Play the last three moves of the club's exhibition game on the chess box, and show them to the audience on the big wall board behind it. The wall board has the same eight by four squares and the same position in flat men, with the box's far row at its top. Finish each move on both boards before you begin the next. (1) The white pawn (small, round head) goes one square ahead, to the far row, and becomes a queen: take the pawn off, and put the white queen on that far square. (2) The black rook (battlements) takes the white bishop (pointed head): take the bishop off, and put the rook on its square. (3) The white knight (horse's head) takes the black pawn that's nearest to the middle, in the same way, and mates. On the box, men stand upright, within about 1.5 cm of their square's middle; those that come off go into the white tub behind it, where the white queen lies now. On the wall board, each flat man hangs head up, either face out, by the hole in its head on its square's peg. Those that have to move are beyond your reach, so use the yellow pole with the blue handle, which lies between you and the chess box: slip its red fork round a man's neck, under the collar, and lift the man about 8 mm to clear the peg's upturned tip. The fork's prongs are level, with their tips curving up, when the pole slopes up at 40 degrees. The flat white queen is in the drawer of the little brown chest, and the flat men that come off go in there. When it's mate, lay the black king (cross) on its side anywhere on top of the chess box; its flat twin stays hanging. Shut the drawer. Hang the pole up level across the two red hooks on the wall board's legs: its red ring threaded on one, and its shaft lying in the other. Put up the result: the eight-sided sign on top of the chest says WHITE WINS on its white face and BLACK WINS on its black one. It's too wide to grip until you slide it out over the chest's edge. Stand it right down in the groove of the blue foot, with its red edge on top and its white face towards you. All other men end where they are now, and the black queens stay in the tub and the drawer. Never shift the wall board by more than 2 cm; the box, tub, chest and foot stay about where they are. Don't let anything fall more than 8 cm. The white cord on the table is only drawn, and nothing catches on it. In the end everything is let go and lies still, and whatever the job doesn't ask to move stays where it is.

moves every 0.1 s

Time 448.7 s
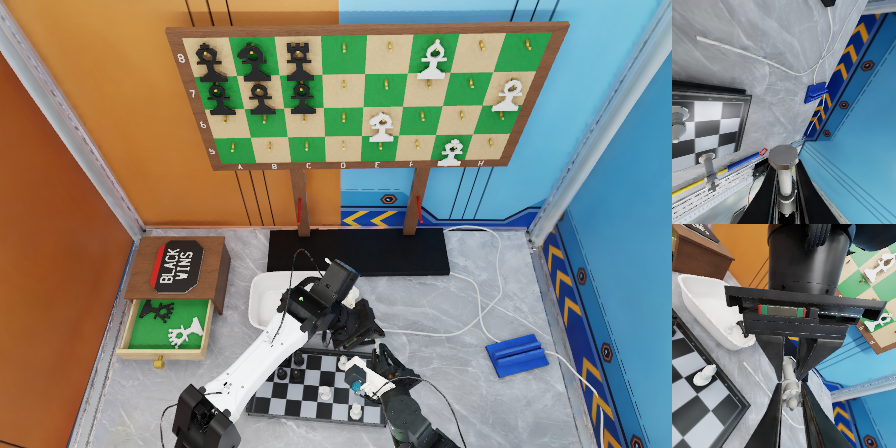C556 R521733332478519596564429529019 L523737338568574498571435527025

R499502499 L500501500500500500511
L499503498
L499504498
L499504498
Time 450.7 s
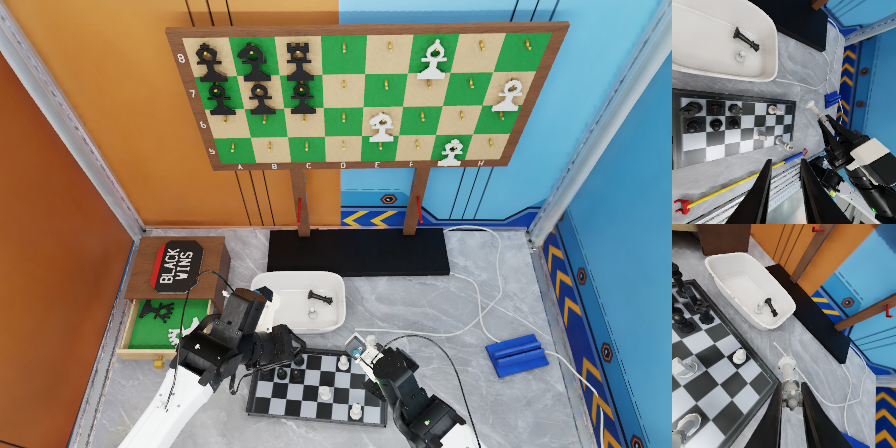C556 R520740333477559577569455556019 L479725327556578529581442501030

R504513496480504501500 L454510496513503515500
R504513496480505501500 L454512493511502516500
R504512494480505500500 L453512492510503517500
R504510495480506500500 L453513491508503518500
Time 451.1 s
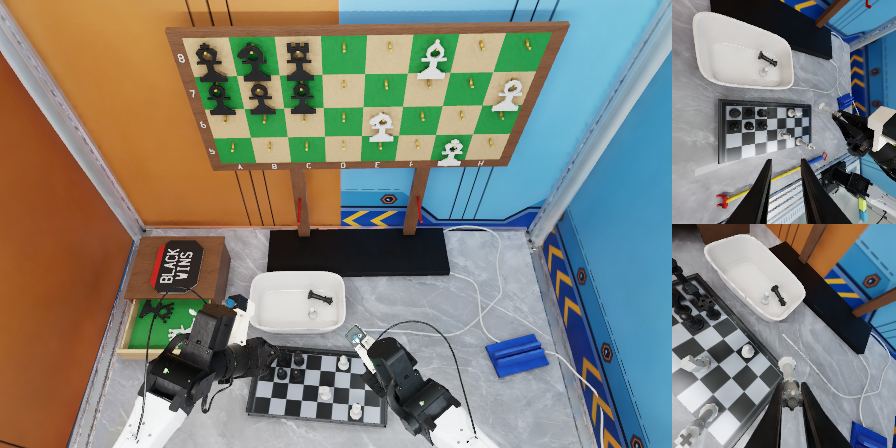C556 R519743334478572566573467560019 L465724325548578541587451492030

R505510495480506501500 L451512490508503519500
R506510494479507501500 L450513488507503520500
R506511493480507500500 L451514487505503520500
R505510493480507500500 L451514487504503521500
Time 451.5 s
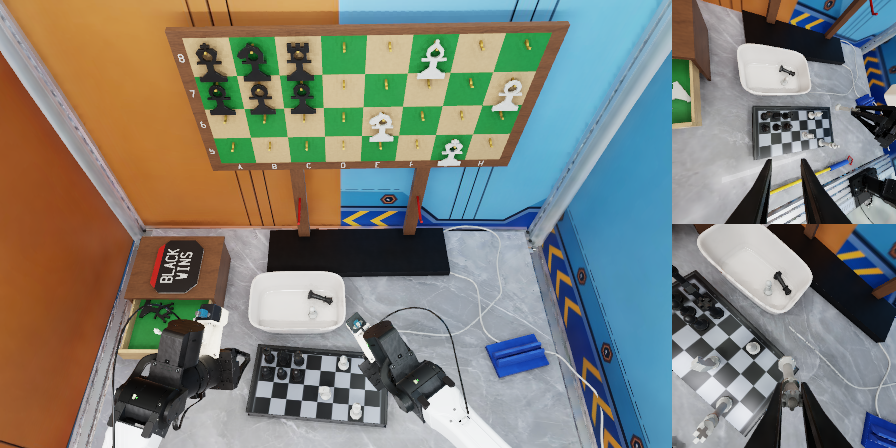C556 R519744334480581554578479560019 L451723322538577551592464486030

R505510492479507500500 L451514486503503521500
R506510492480507500500 L453515486502503521500
R507510492480508500500 L453515486501503521500
R507510490481507500500 L457514487500503520500
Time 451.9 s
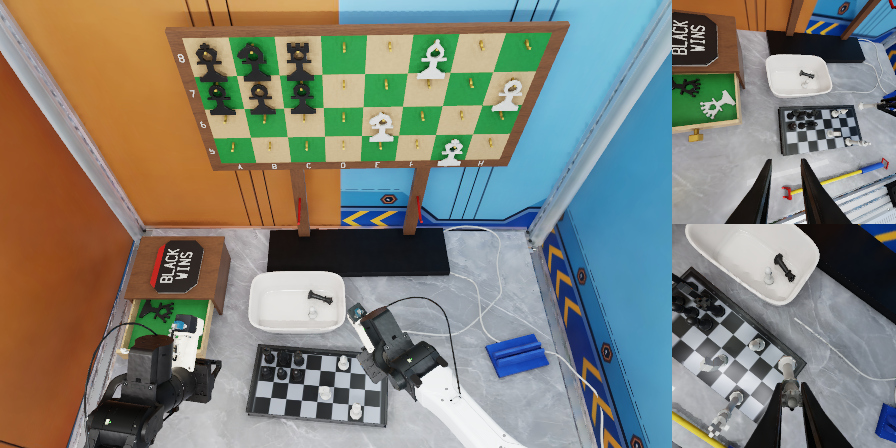C556 R519747335481589542582491556019 L437722319525577559597481483030

R506509491482506499500 L461515488499503518500
R506507491485505499500 L470515489497503514500
R506511491487503498500 L476515490496504512500
R506515491489502497500 L481514492495504510500
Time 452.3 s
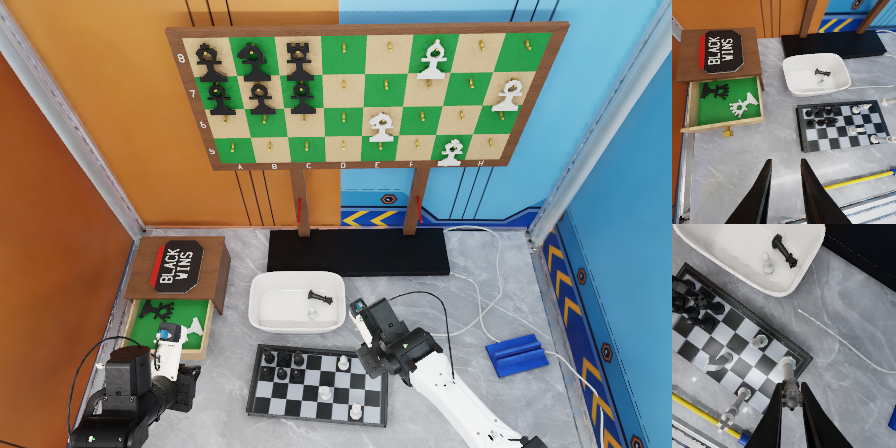C556 R519749334482593532585498553019 L428722317517576563598493482030

R506516492490501496500 L484514492495503508500
R505515494492501496500 L487513493495503507500
R505509495494501496500 L491513494494503505500
R504503497496501497500 L495510497495502503500
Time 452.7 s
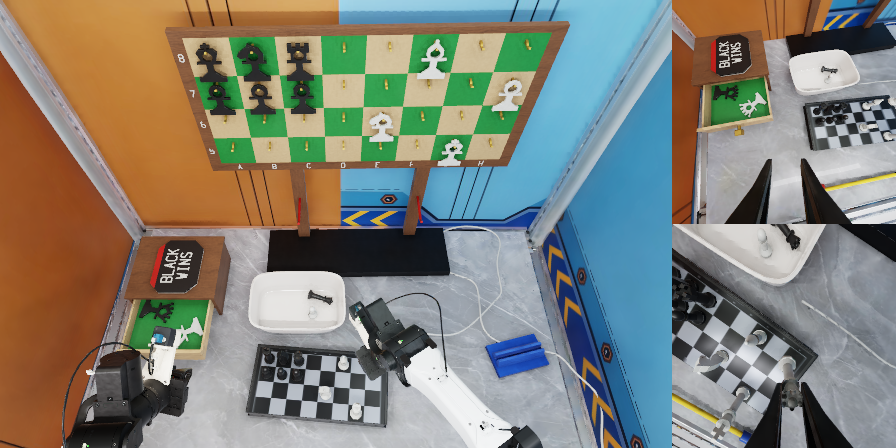C556 R519753334484595527585500552019 L425722316514576564598499481030

R504499498498500498500 L497509499495502502500
R503498499 L499506501496502501500
R503499499 L499504503497502501500
R503499500 L499503503497501501500
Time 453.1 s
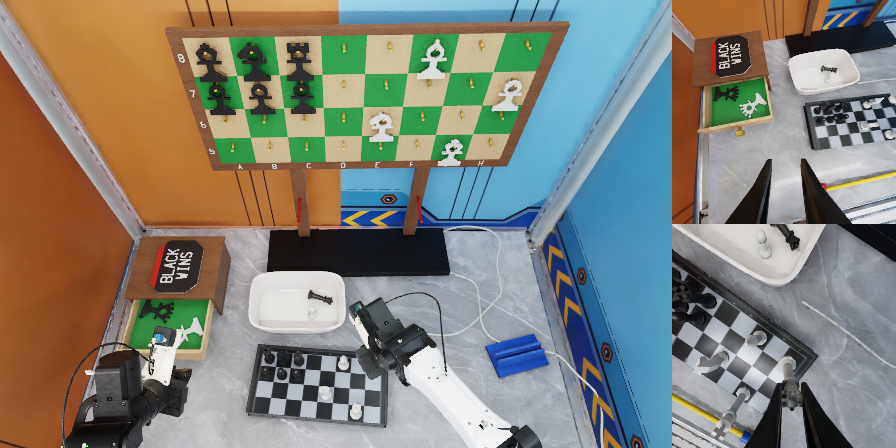C556 R519753334484595527586500552019 L425722316514576564598499479030

R503499499 L498503503497501501500
R504500499 L498503503497501501500
R504500498 L498503503497501501500
R504500498 L498503503497501501500
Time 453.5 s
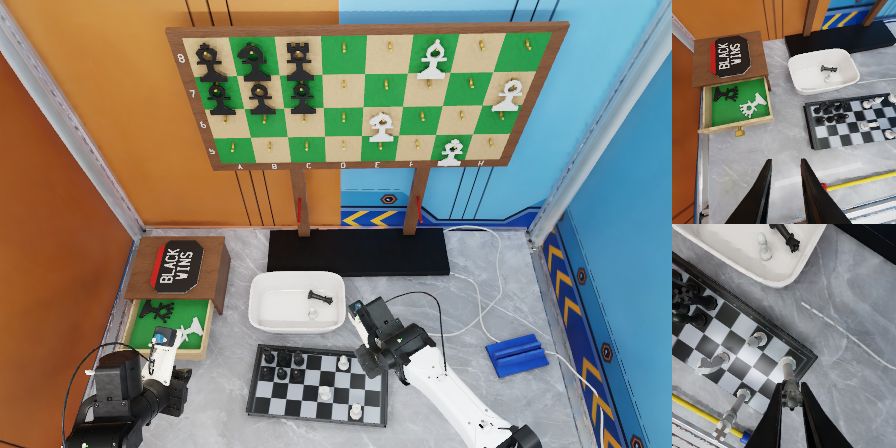C556 R519753334484595527586500552019 L425722316514576564598500479030

R504500498 L498503503497500501500
R504500498 L499503502497500501500
R504501498 L499502501
R504501497 L499502501
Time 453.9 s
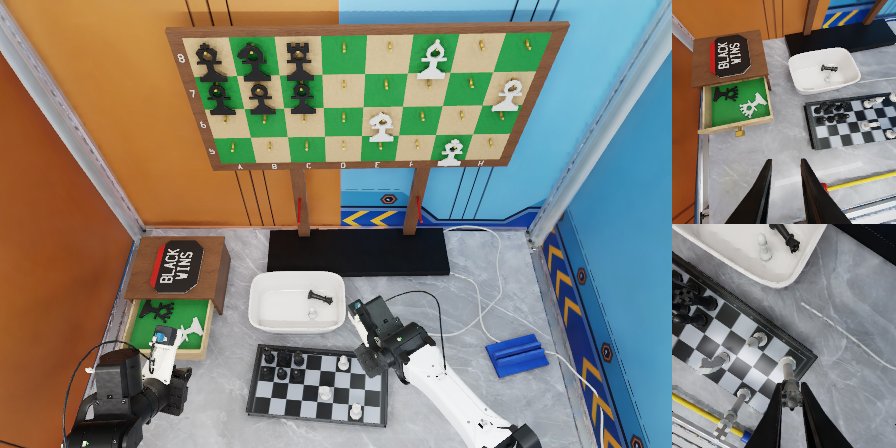C556 R519753334484595526586500552019 L425723316514576563598500479030

R504502497 L498502501
R504501497 L498502501
R504501498 L498503501
R504501498 L499503500
R503501498 L499503500
R503501498 L499503500
R503501498 L498503500
R503501498 L498503500
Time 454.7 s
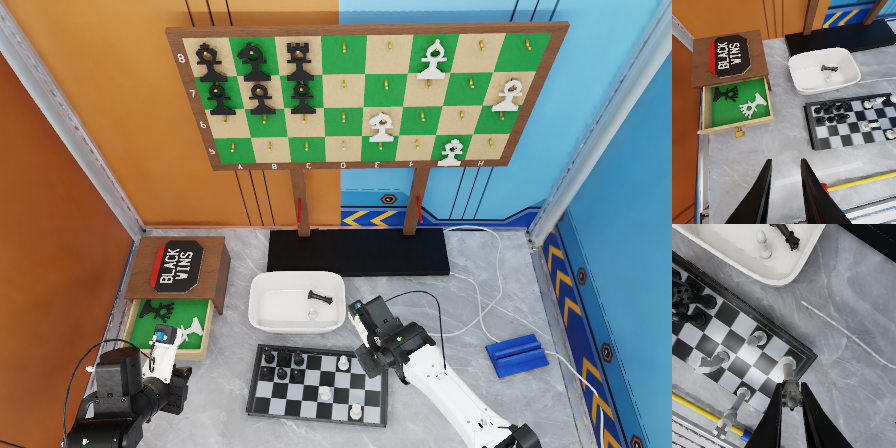C556 R519753334484595526586500552019 L425723317514576563598500479030

R503501498 L498502500
R503500499 L499502500
R502500499
L499502499
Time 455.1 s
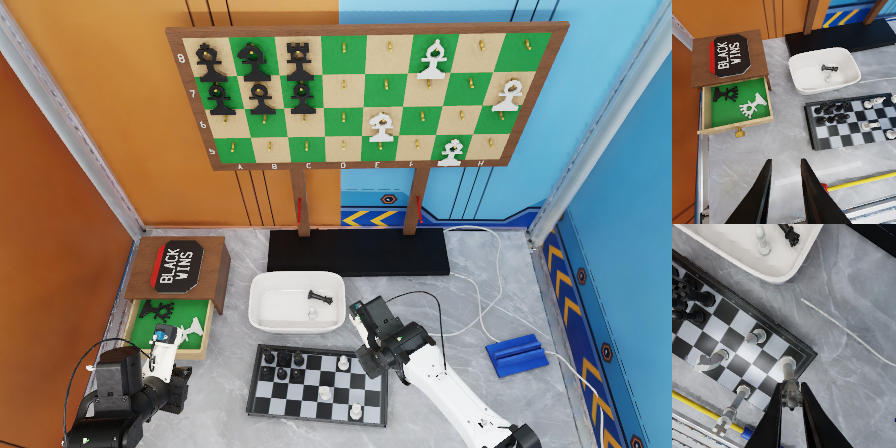C556 R520753333485596525586500552019 L425723317514576563598500479030

L498502499
L498502499
R502506502 L498502499
R502511503498500499500 L499502499
R502514503 L499502499
R501515503498499498500 L499502499
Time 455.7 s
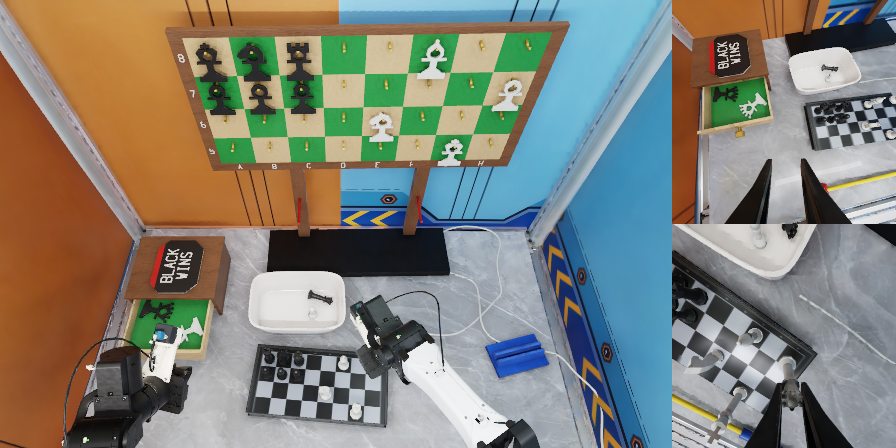C556 R520756334487596523586500551019 L425723317514576563598499479030

R500512502498499498500 L499502499
R499511502 L499502499
R499508502 L499502499
R499507502499499499500 L498502499
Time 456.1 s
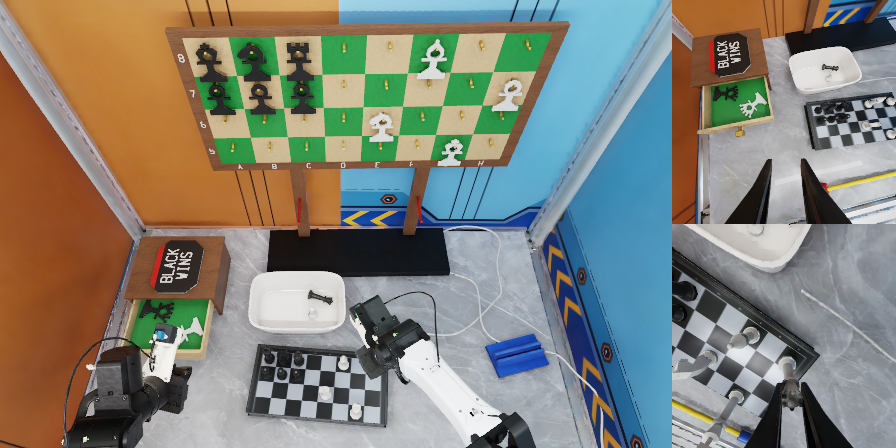C556 R521759334488597520586500551019 L425723317514577563598500479030

R499508502 L498501499
R500509502
R500506502
R500504502
